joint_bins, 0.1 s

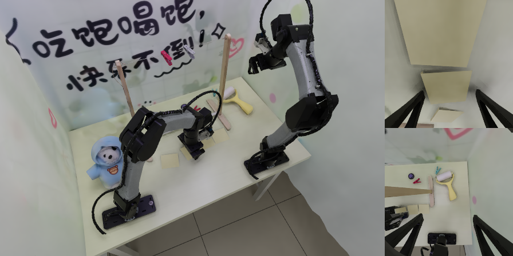R joints -14 77 97 -83 -7 -12, 277 -357 302, 47 0 -88, 0 -100 0, 93. L joints -63 116 79 -55 -1 15, 170 -8 16, 1 4 -100, -98 -22 -1, 89. Camera -295 157 878, 55 -20 -81, -35 -94 0

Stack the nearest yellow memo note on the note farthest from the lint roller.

128 128 128 128 128 128 255 128 129 127 130 128 128 246
